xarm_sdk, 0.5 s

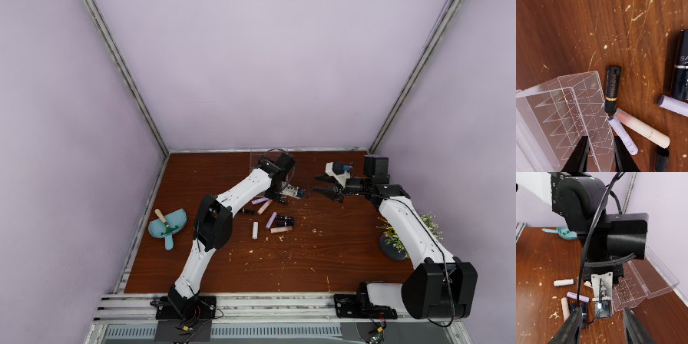R 324 -147 272, 32 91 -28, 95 -28 16, 40. L 411 -25 95, 34 -14 -93, -89 27 -36, 25. Camera -116 46 872, 64 1 -77, -1 -100 -2
right.set_servo_cartesian([323.8, -147.4, 271.6, 150.0, -71.4, 102.0])
right.set_gripper_position(371)
left.set_servo_cartesian([411.1, -25.1, 95.1, -158.8, -1.7, -107.7])
left.set_gripper_position(234)

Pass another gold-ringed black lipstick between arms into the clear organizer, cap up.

right.set_servo_cartesian([323.5, -147.4, 271.8, 150.1, -71.3, 101.9])
right.set_gripper_position(375)
left.set_servo_cartesian([404.7, -31.7, 73.1, -160.2, 0.2, -110.8])
left.set_gripper_position(232)
